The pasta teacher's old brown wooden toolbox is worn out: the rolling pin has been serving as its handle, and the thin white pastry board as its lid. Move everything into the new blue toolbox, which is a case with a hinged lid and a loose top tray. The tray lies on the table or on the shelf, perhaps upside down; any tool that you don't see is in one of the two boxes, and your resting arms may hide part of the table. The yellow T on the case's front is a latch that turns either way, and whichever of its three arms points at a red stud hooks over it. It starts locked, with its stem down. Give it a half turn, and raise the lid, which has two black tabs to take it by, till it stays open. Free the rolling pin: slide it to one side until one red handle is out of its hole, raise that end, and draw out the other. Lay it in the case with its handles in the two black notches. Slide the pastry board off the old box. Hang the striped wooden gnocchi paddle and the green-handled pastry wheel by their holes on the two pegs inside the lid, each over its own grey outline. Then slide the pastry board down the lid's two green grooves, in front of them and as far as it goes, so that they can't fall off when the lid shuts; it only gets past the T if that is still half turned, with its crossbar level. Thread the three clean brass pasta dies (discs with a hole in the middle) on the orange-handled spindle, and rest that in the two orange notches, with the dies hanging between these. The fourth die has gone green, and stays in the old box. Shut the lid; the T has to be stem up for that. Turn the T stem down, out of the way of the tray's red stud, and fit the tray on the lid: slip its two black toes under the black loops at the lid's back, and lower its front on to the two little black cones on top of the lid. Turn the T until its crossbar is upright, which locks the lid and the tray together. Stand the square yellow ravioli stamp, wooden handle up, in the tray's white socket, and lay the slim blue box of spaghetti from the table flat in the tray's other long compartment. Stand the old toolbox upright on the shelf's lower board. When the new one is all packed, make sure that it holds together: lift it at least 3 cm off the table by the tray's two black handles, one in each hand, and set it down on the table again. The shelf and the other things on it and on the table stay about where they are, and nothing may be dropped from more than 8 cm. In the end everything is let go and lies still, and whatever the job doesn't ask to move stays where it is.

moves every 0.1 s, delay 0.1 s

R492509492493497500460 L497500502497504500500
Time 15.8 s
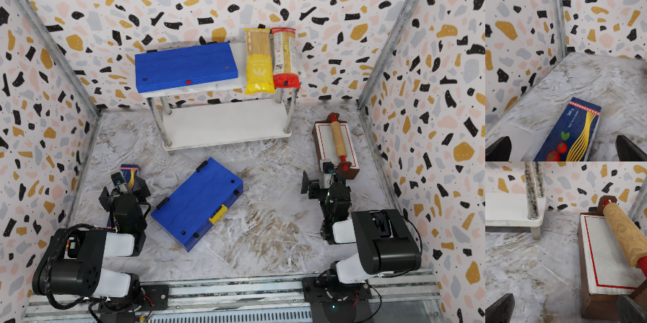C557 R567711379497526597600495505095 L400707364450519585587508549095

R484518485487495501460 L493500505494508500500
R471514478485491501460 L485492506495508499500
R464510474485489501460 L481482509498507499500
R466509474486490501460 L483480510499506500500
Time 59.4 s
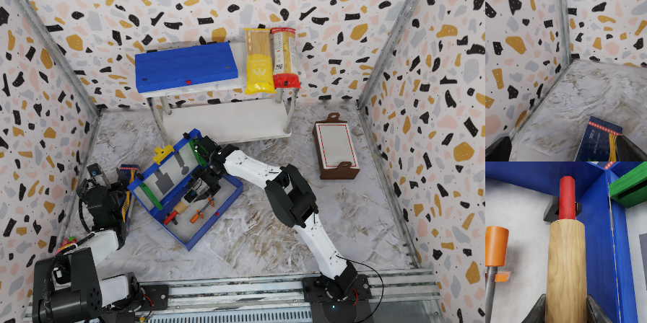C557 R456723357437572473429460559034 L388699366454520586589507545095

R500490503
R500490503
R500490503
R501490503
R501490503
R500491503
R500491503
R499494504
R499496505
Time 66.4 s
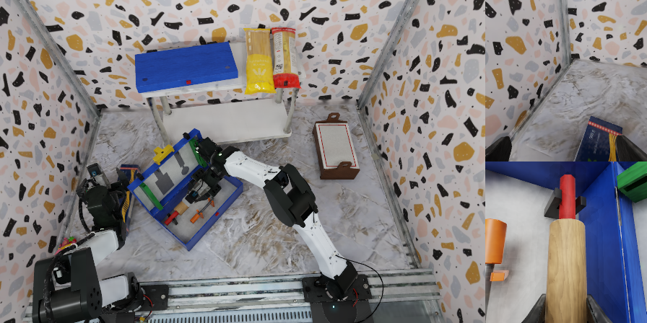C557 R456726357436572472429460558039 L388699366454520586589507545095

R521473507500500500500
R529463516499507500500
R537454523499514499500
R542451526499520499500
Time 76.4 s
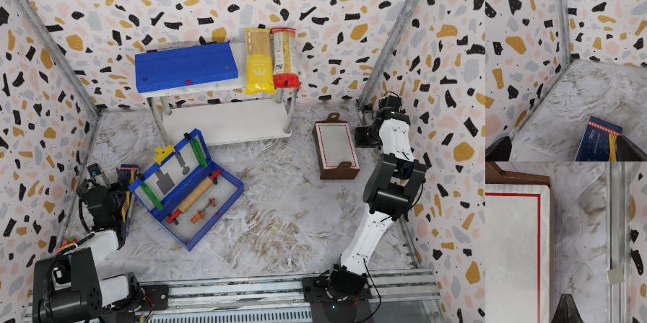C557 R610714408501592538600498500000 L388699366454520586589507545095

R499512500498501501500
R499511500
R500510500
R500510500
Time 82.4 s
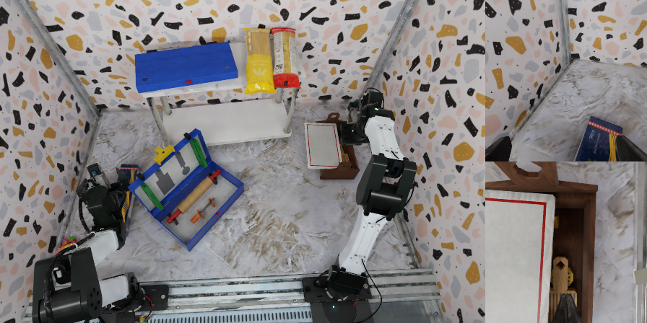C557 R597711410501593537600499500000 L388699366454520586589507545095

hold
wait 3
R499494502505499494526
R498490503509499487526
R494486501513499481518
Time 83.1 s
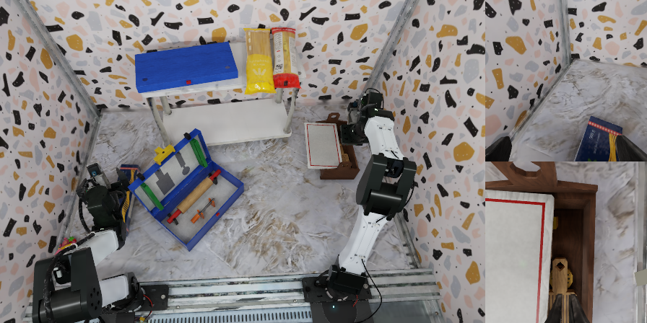C557 R598713409503593537600497500016 L388699366454520586589507545095

R489473504518498477500
R488461509523498475500
R488459512524499474500
R489463511523500473500
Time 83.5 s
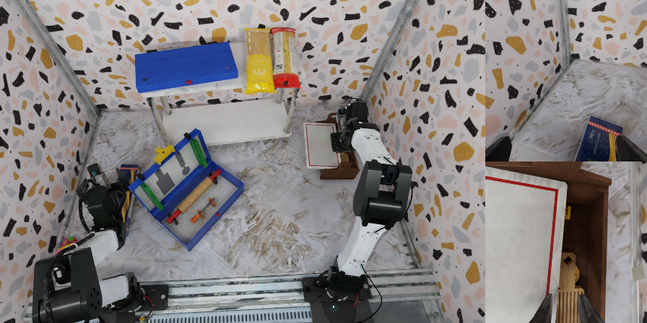C557 R592713407518587546598479502025 L388699366454520586589507545095

R489466510522502473500
R488466508522503473500
R487463508522504472500
R486461507522505472500
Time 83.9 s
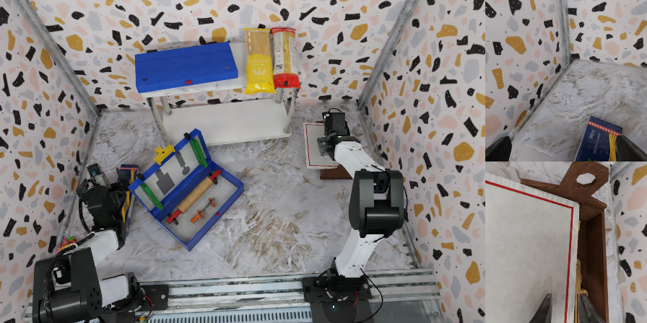C557 R585711407536573559590456500025 L388699366454520586589507545095

R484460507522507472500
R482462504521507472500
R480465503519508472500
R478473501516508472500
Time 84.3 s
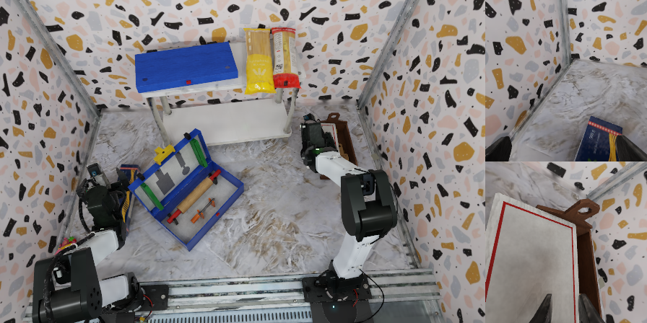C557 R576706408552551569575435492025 L388699366454520586589507545095

R476482500512509472500
R474491497508509472500
R474494495505508473500
R476495493503508473500
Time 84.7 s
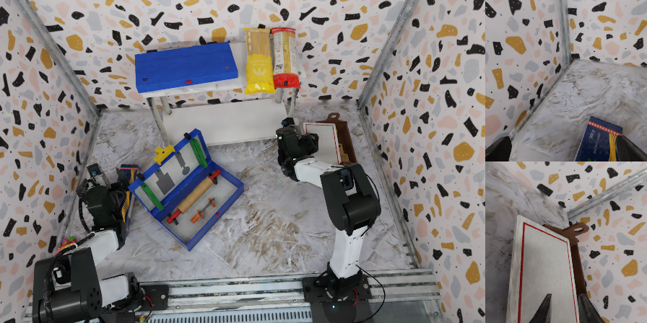C557 R563705409565527571552416484025 L388699366454520586589507545095

R478495491501507474500
R482499488498506475500
R485502485496505477500
R492508480493503478500
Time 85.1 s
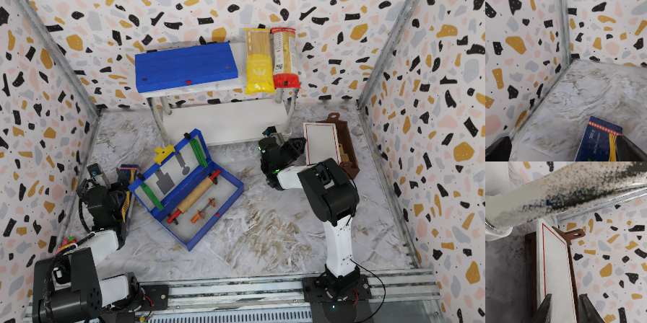C557 R556708407570512570531406486025 L388699366454520586589507545095

R496512478491502480500
R500506481494502486500
R504503485495501489500
R506501488496501492500
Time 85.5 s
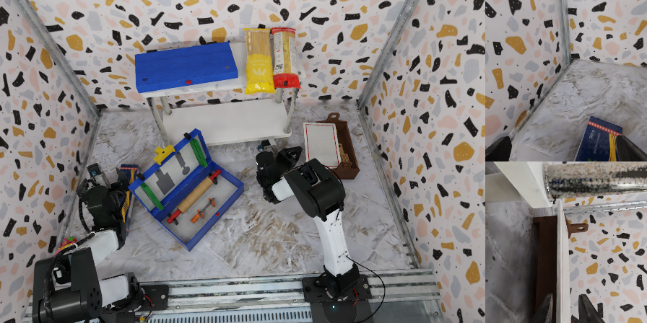C557 R554714402572505570511401496025 L388699366454520586589507545095

R508505488496500493500
R507508489495500494500
R506505492497500496500
R506501497
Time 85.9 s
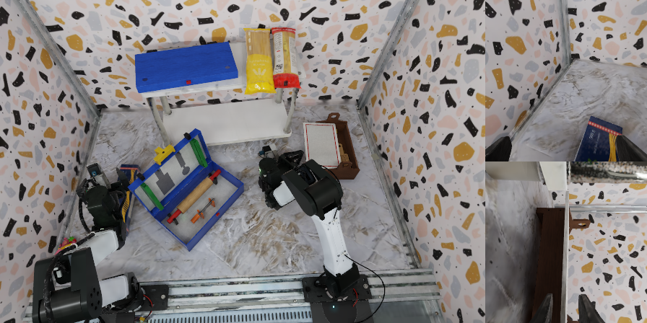C557 R556717399571503570503400502025 L388699366454520586589507545095

R507499501
R508501502
R510502504
R509501505
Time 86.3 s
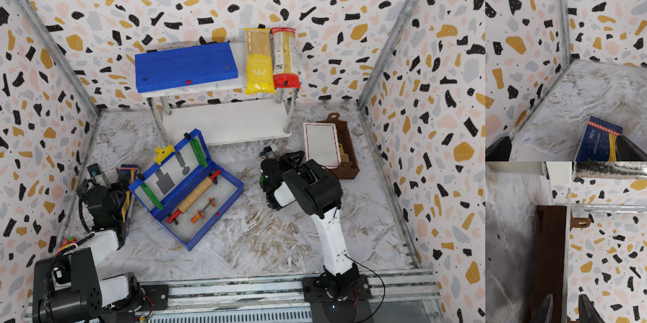C557 R558717399572503569501400503025 L388699366454520586589507545095

R506500504
R503498503
R501498502
R501498501
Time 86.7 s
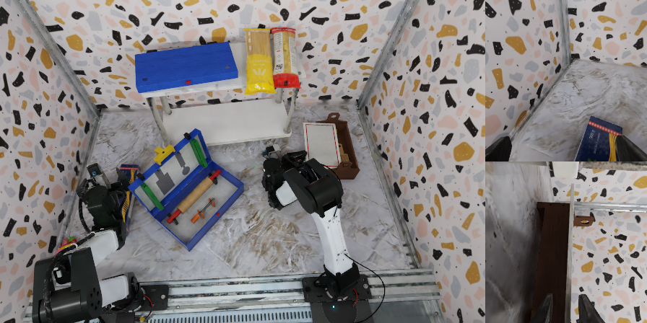C557 R559718400572503569501400503025 L388699366454520586589507545095

R501498501
R501498501
hold
hold
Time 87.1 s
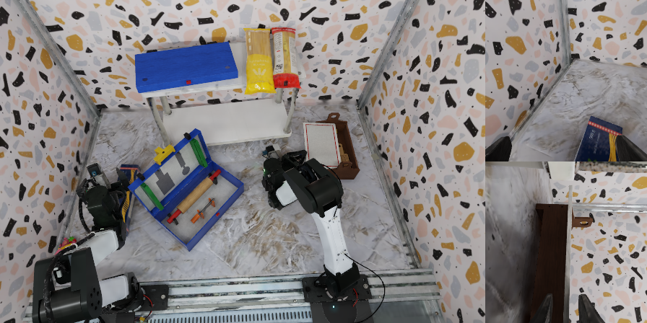C557 R559717400572503570502400502025 L388699366454520586589507545095

hold
hold
R505501504
R508500508499500499500
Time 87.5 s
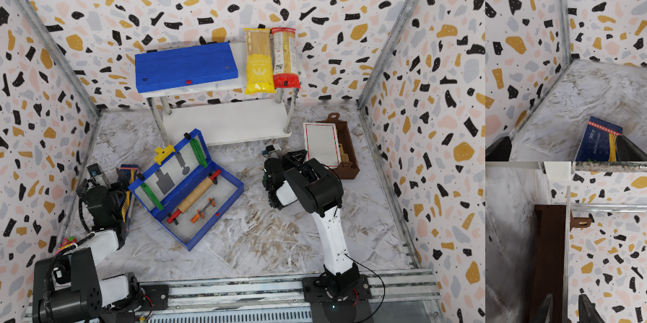C557 R559717400572502570502400501025 L388699366454520586589507545095

R509500510
R507499510
R504498511
R504497510
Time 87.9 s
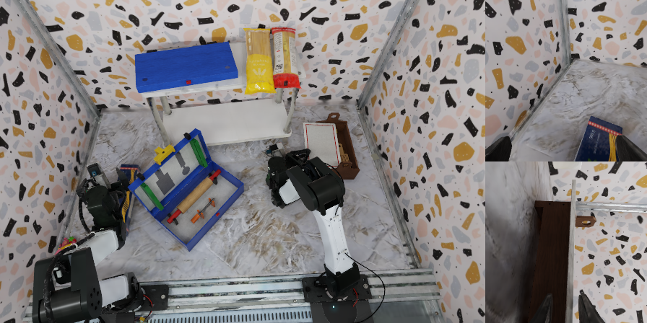C557 R563718402572503569501400503025 L388699366454520586589507545095

R502498508
R503498508
R503498508
R504497509
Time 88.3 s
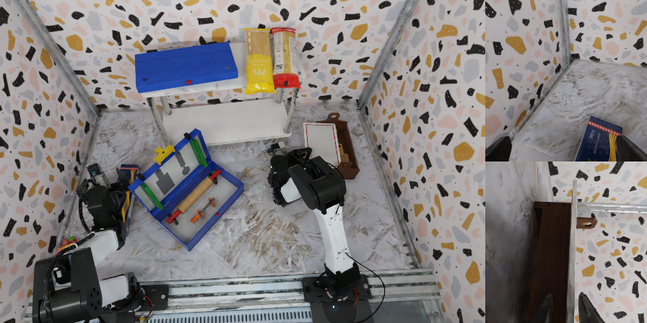C557 R564718404572503569501400504025 L388699366454520586589507545095

R503497508
R500497506
R498497505
R497497504
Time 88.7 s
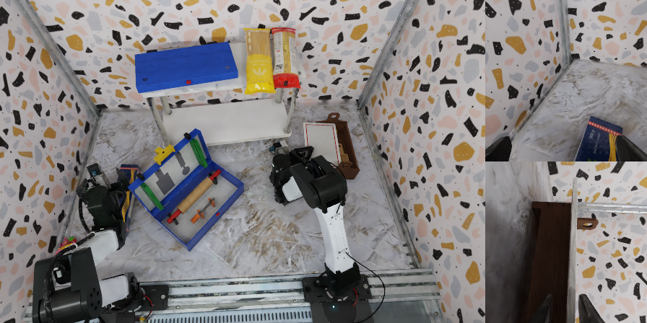C557 R566718405572503569501400503025 L388699366454520586589507545095

R498497504
R498497504
R498497503
R499499502
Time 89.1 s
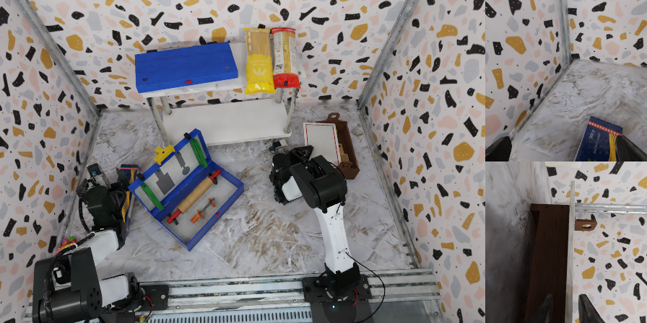C557 R566717406572502570501400502025 L388699366454520586589507545095

hold
hold
R499501500500501500475 L500500500500500500460
R499501499500501500475 L500500500500500500460
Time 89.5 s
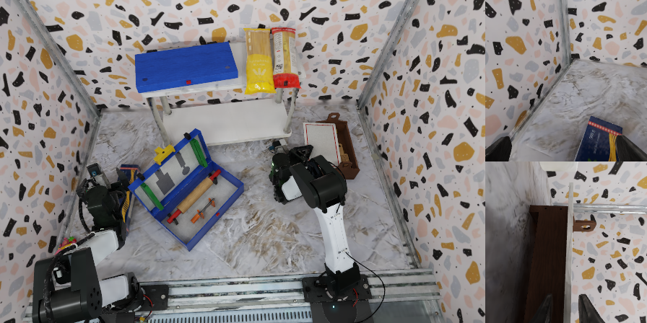C557 R565717406572502570501400502018 L388699366454520586589507545086

R499500499500501500490 L500500500500500500460
R500501498 L500500500500500500468
R496499498499501498500 L500500500500500500477
R492496498500501497500 L500500500500500500493
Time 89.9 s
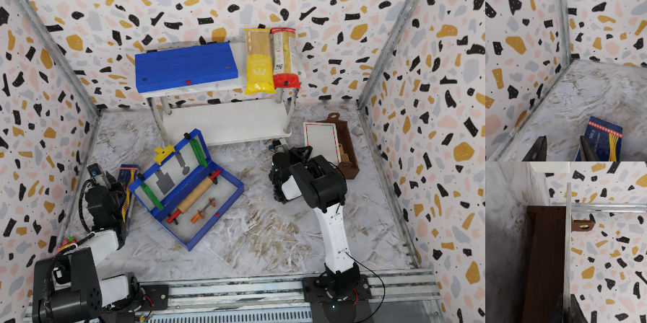C557 R565717406572502569502400501005 L388699366454520586589507545028

R488493498500501497496
R483490498500501497496
R479486499
R478483499501501498496
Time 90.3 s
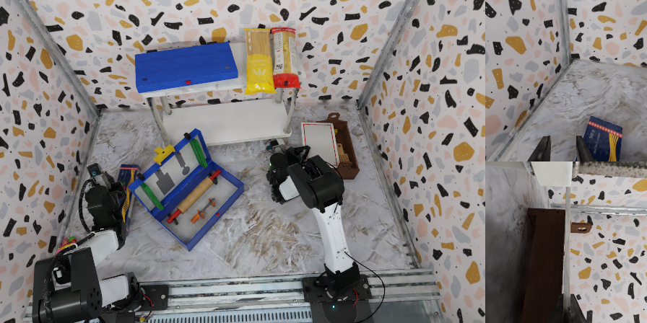C557 R561715406572500570498400502005 L388699366454520586589507545024

R483475499500501498496
R488468498
R492459499499500500496
R492448500502498502496
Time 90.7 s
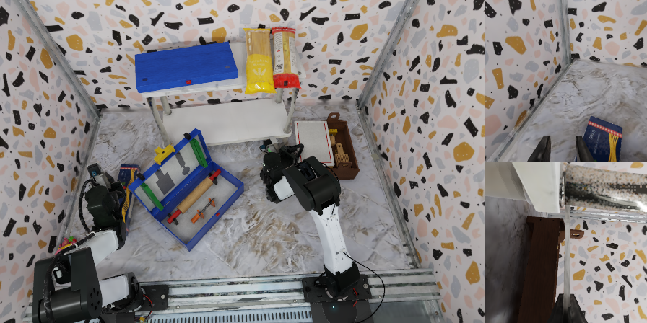C557 R557713407571500570495400505005 L388699366454520586589507545024

R498444497503492507496
R504448492503486511496
R511458484501481515496 L501503500499500500500
R516466480500480519496 L501506499498501499500
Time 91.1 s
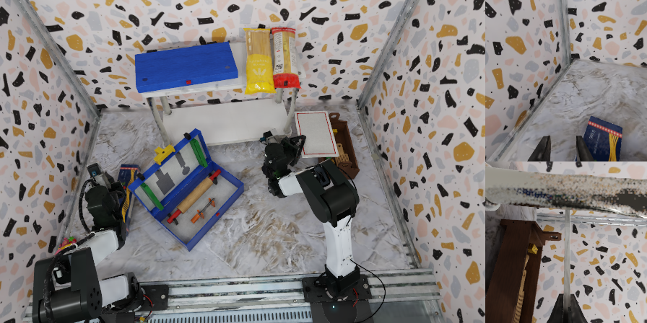C557 R557696405563503577501400503005 L388699366454520586589507545024

R514475480498481522496 L502502498497501496500
R508481480497481524496 L503497497496502492500
R501488482496483524496 L506481495499503488500
R498494482495485523496 L508465495503503485500
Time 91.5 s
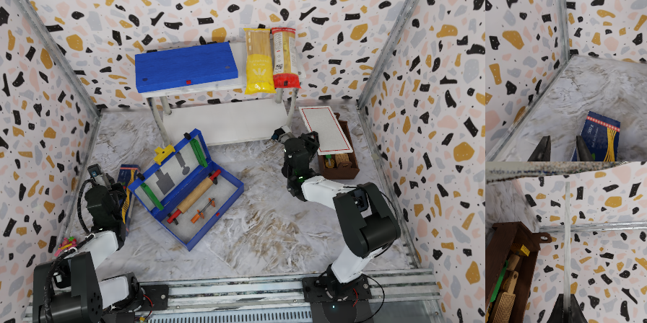C557 R562686400550514586518402505005 L388699365456524586589506544024

R497499485495488519496 L509467496503502485500
R497500485495490518496 L513472493502503484500
R497498485495492519496 L515478490501503482500
R497494484496493520496 L518475488503503481500
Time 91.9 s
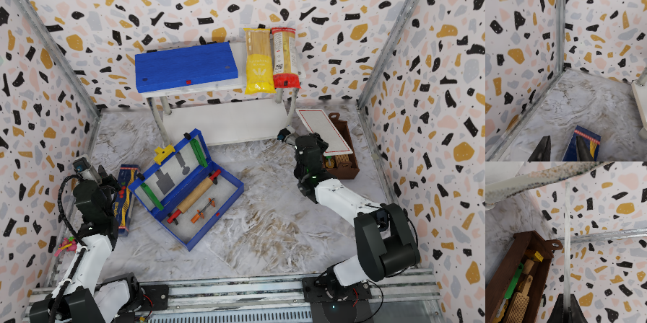C557 R562685397535527590534407515005 L390685364460521589590491543024

R497489485497493522496 L523470486505503480500
R495483486498494523496 L528470485506504480500
R495481489500495521496 L526478487505504482500
R492479489500495522496 L527482485504504481500
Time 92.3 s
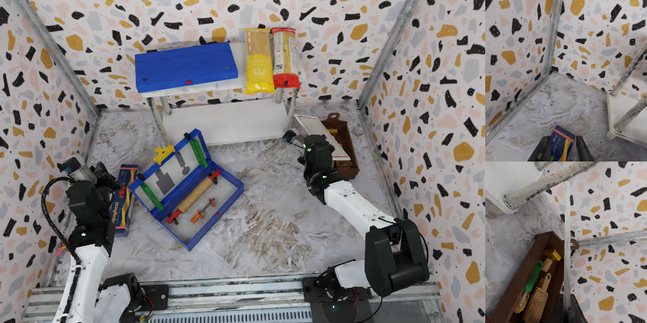C557 R562686393524540589548416524005 L397674360466519592588473538024

R492480489498496524496 L530484484504504479500
R493481491499497520496 L524487487503503483500
R492479491499497522496 L525485485505502481500
R491480489497497524496 L526487484505501479500
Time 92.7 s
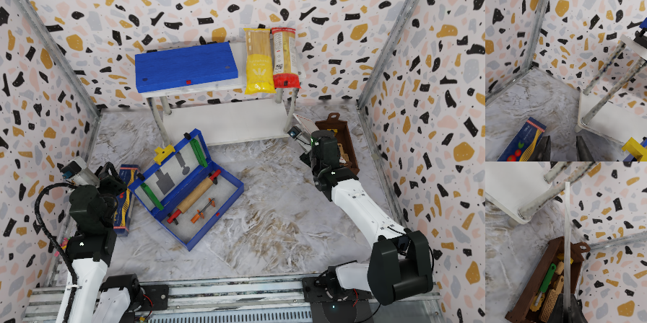C557 R561684391513548587561427531005 L407668356475517595585456530024

R493481490499498520496 L522489487504500483500
R492479490498499522496 L522490487504500482500
R490479489497499524496 L524487485505499480500
R489478490495499526496 L534488484506502476500
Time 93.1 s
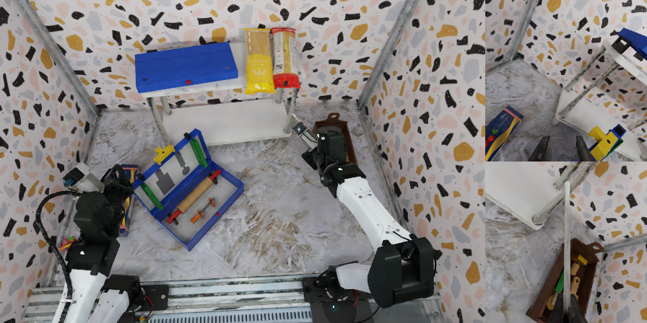C557 R559683389503555583573442536005 L417665352483515597577440523024

R488477490495499527496 L536488484506502474500
R489482491496499521496 L519491489504498480500
R489486490495500521496 L518494490504497480500
R488487491493500522496 L521495490504498479500
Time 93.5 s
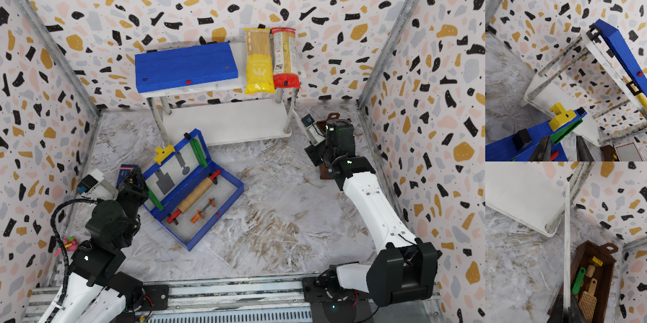C557 R557679388491560579583461540005 L430662348494512599564424513024

R491487493495500519496 L521495491504500482500
R490487494494500520496 L523498493503500481500
R489489493493500521496 L526503495502500479500
R490489494494501519496 L526506495501501482500
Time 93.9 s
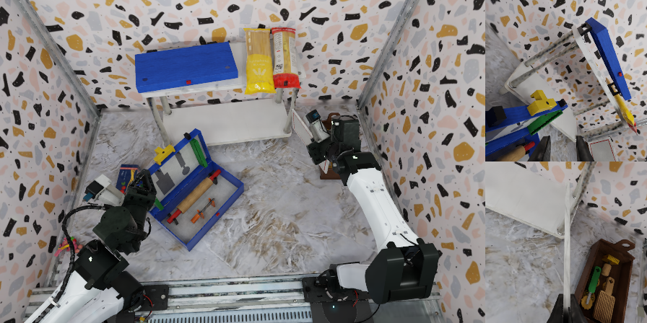C557 R556677386481564574588478542005 L440660346500508600550414507024

R490487495494501519496 L528507496501501481500
R489486495493501520496 L529505496502500480500
R491486496494501518496 L528504496502501481500
R491487495494501518496 L531505497502502481500
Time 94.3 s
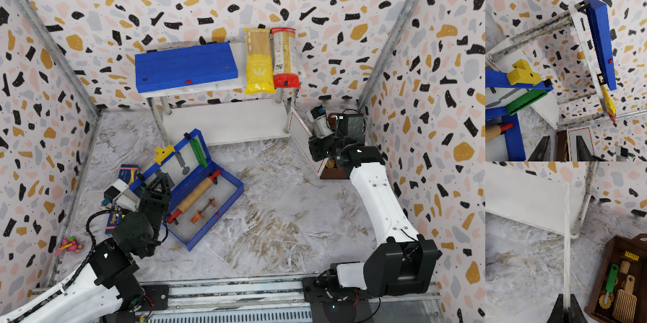C557 R554676386472566569591496541005 L452662344507507599535406504024

R490488494493501518496 L531502497502503479500
R490487495493501517496 L532501497503504480500
R490486496493501518496 L535502498503504480500
R490487495492501519496 L537502498503505479500
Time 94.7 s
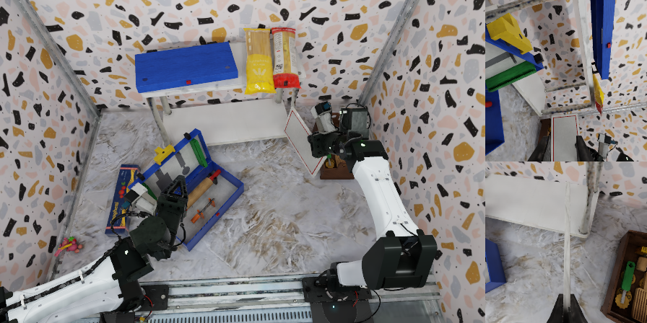C557 R552675386464567564591512539005 L463664344514504599520402501024

R490487494492501519496 L537501497503505479500
R489487494492501519496 L537501498503506478500
R488487494491501519496 L538501498503506478500
R489486494492501519496 L536499499503505478500
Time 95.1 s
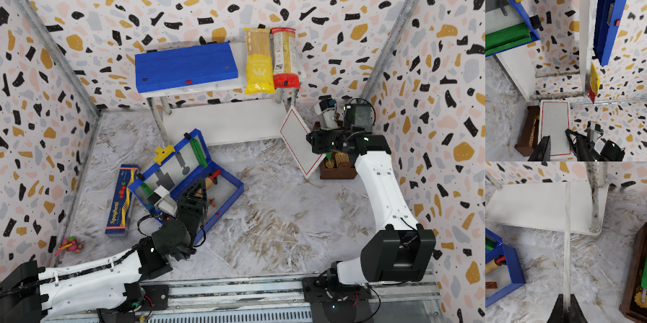C557 R551673386454567558589531534005 L478668345521499598503400498024

R489486495491501519496 L538501499503505478500
R489486494491501519496 L539499501503505477500
R489486494491501519496 L539496502503505477500
R489486494491501519496 L541493503503505476500
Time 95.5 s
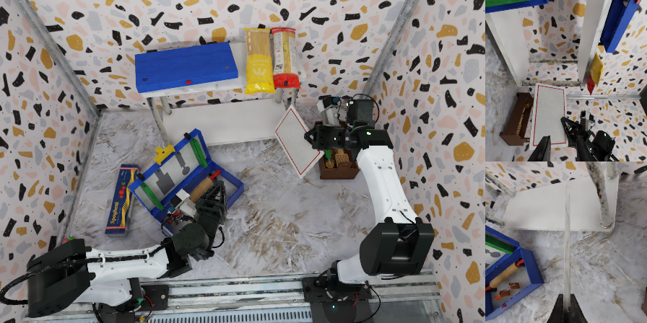C557 R549672386447565554585545529005 L489674346525496597491400498024

R489486494490501519496 L541493503503506476500
R489485494490501519496 L542497504502506477500
R489485494490501519496 L543500505502506478500
R489485493490501519496 L545501505502507479500
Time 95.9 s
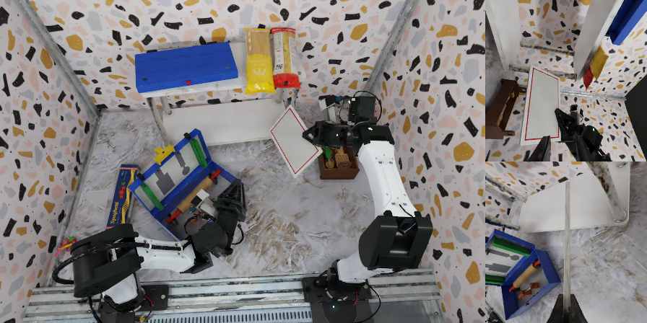C557 R548671386439562549578559521005 L502676349527489596473404497024

R489484494490500520496 L546502505502508479500
R489484494489500520496 L544504505502508482500
R489484495489500520496 L540505505502507484500
R490484494490500519496 L535505503502507488500
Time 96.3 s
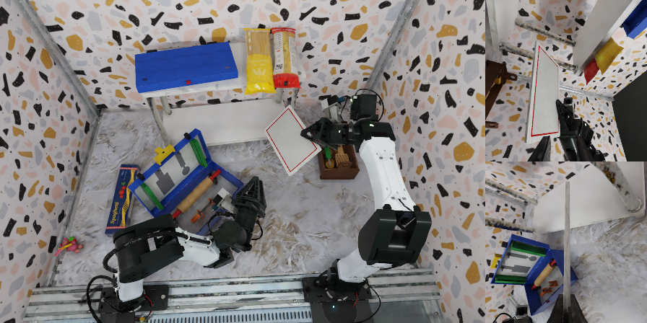C557 R546670386431558544568572512005 L515679353528483594457410496024

R491485493493499515496 L524502500501505492500
R493485494494499512496 L518500503501505495500
R494486495495499511496 L516498506500504497500
R494487495496499510496 L517501509500504498500
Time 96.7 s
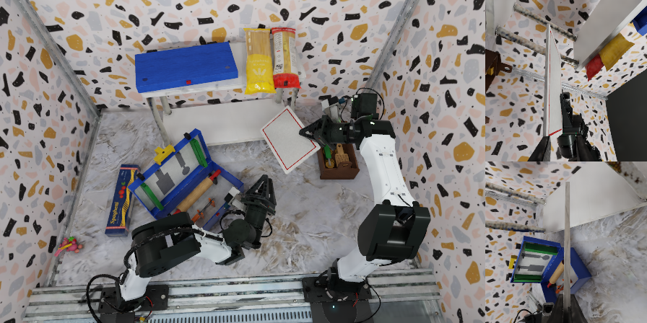C557 R545669387426553541560580505005 L521680354529479593450414496024

R495489494496499509496 L516505509500503500500
R495489494498499507496 L513508510499502502500
R496490495499499505496 L511508510499502503500
R497490495500499504496 L510505510499502503500
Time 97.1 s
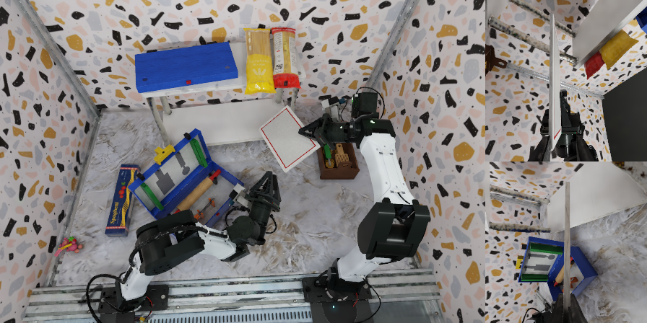C557 R544668387424551539556583502005 L524678357529477593447416496024

R497490495500499504496 L509505510499502503500
R498491496501499503496 L509506510499502503500
R498492496 L509508507499502503500
R499494497 L509509504499502503500
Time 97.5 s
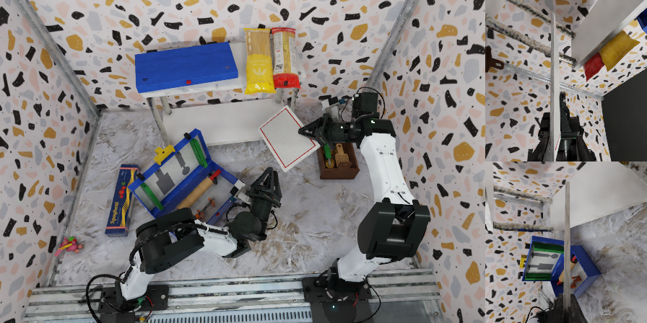C557 R544667386422550538554584501005 L524677359529477593446416496024

R499494497 L508509503499503503500
R500495498 L508508502499503503500
R500496498 L507508502499502503500
R500496498 L507507502499502503500
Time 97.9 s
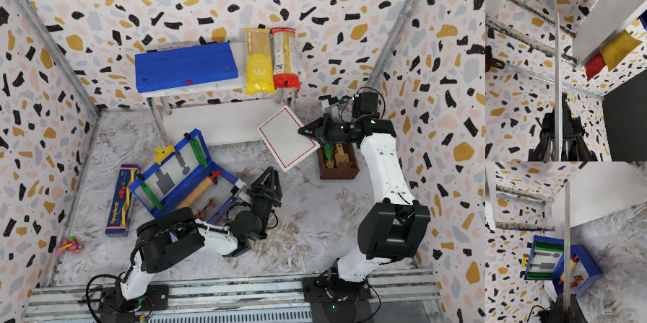C557 R543667386421549538553585502005 L525678360529477593446416496024

R500498499 L506507502499502503500
L504505501
L502502501
R500502501
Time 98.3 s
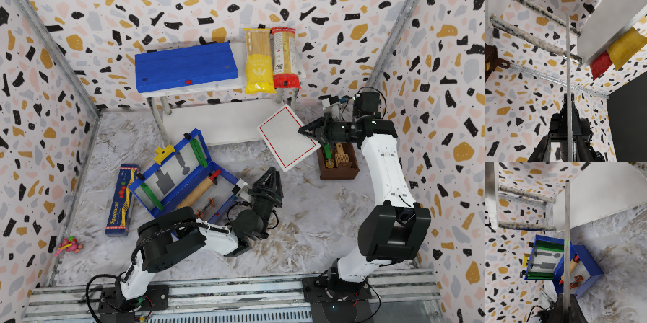C557 R543666385422548539553584503005 L526679360531479593449414498024

hold
R500502501
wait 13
L502498505
L505496509501500501500
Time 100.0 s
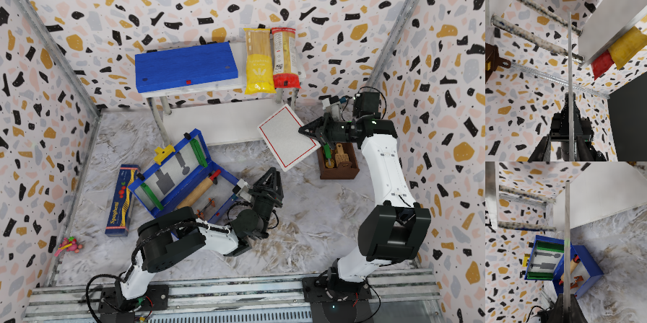C557 R543665385422548539553584503005 L527679360532479592449414498024

L506494513
L507495514
L507497512
L508500510500502502500
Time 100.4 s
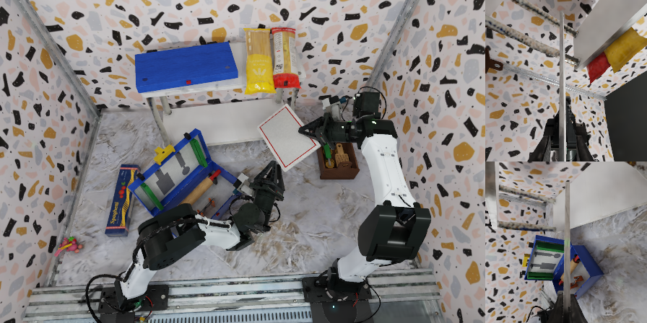C557 R543665385422548539554584503005 L527676365530477593447415496024

L508502507
L508503507
L507502507
L506500507
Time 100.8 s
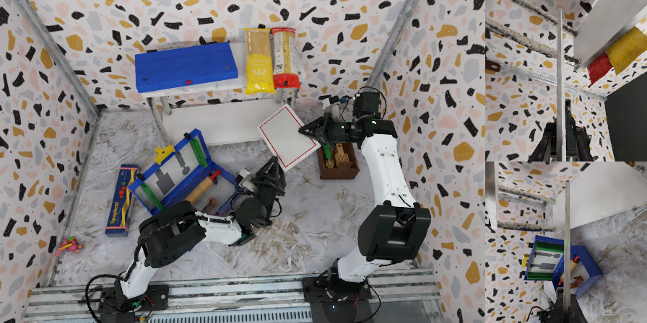C557 R544666385422548539554584503005 L528675368530477593448415496024

L505501505499501501500
L505503502
L505504500
L504504499
